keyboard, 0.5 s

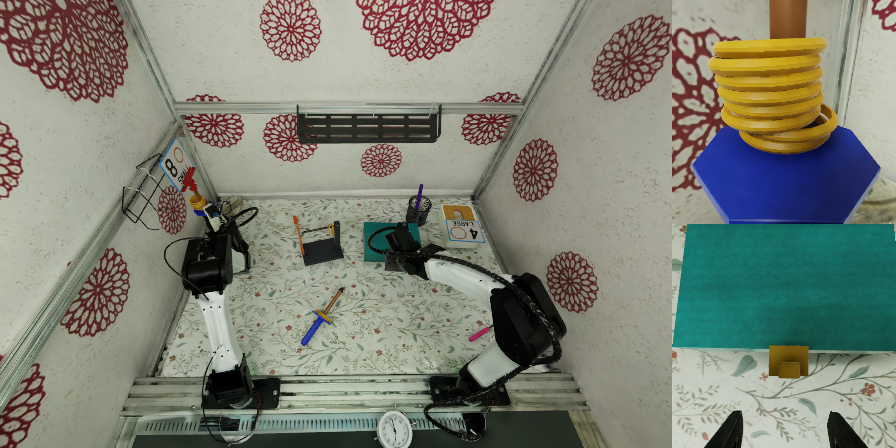R 203 779 494, 2 82 57, 100 0 -3, 51. L -447 740 645, -72 -7 69, 69 0 72, 19. Camera 885, 0 77 64, 100 0 0

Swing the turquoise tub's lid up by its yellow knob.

R> d2 f33 w24 e1 L> a27 f1 w1 e1 x19
